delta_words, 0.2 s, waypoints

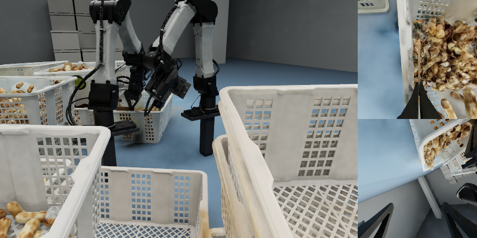R -27 199 997, 3 46 89, -88 -42 24, 94. L -220 304 1071, -25 95 20, 12 -17 98, 2. Camera 486, 0 32 95, 100 0 0

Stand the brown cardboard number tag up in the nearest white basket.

R right 0 open 1 L down 20 away 6 tipaway 0 close 2
